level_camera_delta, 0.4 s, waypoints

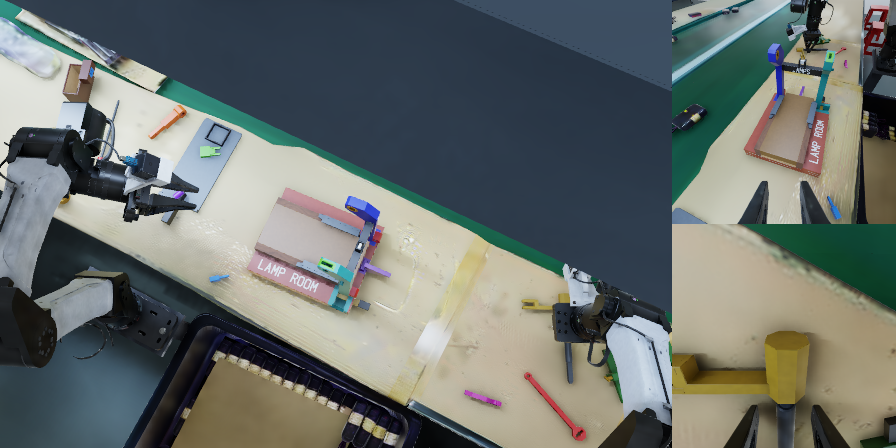R 426 1037 101, 4 100 4, 100 -4 -3, 38. L -232 838 282, 91 41 -8, -9 0 -100, 25. Camera 1053, 0 96 27, 100 0 0

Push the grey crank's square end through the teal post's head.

R500500500500500500462 L500500500500500500501
